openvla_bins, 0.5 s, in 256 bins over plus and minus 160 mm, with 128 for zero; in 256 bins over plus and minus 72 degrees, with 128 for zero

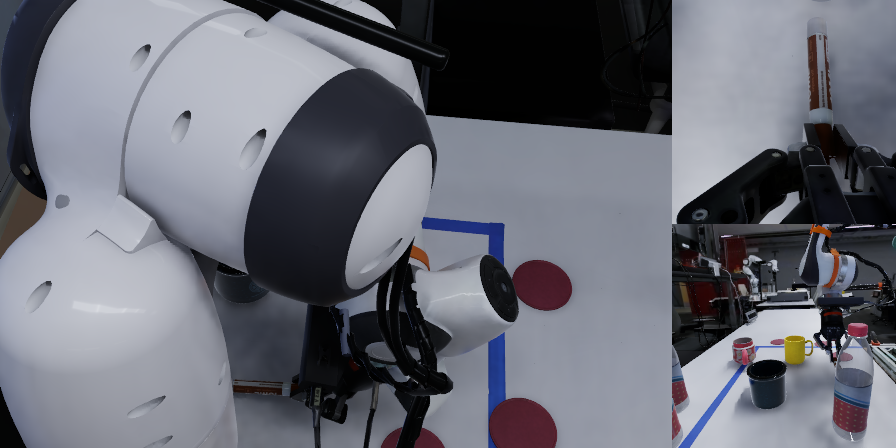R -43 211 935, -60 44 67, 8 -80 59, 18. Camera 938, 0 -60 -80

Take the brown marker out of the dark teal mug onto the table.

128 136 140 128 128 128 0
